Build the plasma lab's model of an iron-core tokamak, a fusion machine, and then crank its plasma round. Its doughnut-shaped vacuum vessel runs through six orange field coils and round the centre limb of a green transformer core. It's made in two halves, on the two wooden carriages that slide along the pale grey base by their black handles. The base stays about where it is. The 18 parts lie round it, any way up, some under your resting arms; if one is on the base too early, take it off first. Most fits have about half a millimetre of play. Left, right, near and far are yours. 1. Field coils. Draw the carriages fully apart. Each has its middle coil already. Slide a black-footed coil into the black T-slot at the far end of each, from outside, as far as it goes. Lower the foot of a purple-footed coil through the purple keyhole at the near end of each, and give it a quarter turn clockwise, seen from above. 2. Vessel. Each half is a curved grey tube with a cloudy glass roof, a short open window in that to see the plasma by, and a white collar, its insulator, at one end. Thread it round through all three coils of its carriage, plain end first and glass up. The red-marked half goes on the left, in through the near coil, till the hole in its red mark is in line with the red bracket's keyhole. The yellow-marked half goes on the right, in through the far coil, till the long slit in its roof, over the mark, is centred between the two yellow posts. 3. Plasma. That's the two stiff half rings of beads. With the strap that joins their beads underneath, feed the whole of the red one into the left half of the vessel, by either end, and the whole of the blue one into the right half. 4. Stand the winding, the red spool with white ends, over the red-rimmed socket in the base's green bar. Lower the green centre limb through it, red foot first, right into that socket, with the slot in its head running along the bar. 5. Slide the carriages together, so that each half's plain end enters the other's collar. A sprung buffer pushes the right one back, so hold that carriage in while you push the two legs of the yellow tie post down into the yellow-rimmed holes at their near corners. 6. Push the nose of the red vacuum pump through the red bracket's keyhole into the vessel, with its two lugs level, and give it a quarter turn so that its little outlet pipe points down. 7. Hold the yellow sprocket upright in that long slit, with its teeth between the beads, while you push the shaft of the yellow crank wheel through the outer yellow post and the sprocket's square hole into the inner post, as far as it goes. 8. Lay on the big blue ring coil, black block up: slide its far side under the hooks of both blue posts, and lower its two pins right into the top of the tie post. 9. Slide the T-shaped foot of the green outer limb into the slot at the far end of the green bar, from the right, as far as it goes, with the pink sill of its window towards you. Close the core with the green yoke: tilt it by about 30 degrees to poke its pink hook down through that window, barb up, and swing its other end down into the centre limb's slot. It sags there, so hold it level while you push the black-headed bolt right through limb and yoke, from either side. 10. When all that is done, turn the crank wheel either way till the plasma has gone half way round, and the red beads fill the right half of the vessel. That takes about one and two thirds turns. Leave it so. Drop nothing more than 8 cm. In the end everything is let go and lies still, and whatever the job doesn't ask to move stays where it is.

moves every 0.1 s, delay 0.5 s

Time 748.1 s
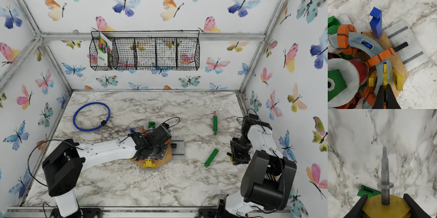C551 R580700339496600500487499401056 L496699351524587544588500452005

R469474512508473513490
R468473511509473513490
R468472511510473513490
R467471510510473513490
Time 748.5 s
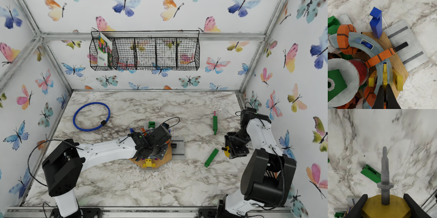C551 R573693345484599502515505401056 L496699351524587544588500452005

R467470510511473513490
R466470508511473514490
R466469507512474514490
R466468506512474514490
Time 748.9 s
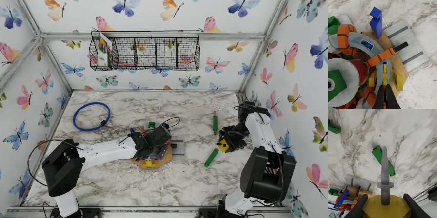C551 R567687348473596504535513407056 L496699351524587544588500452005

R467474504512474514490
R467479502511473514490
R469491499510473514490
R470499499510472513490
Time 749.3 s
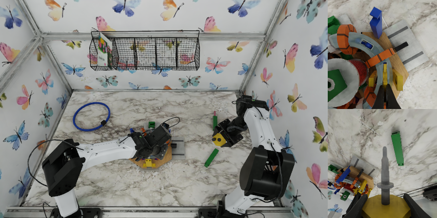C551 R558679351461592504556527422056 L496699351524587544588500452005

R472505498510472514490
R472510496510472514490
R472513494509473515490
R473513494511473515490
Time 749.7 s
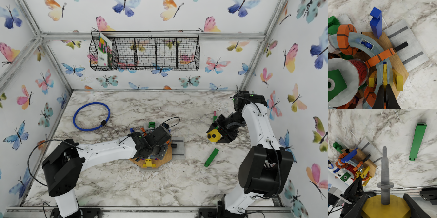C551 R552674351452588502568538437056 L496699351524587544588500452005

R473512495512474516490
R473512496513474517490
R473512495514474518490
R473512494514475518490
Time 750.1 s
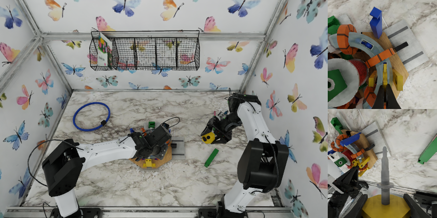C551 R546677350444582493576549458056 L496699351524587544588500452005

R473511493515476519490
R473510493515477520490
R473510492515478521490
R473509491515478521490
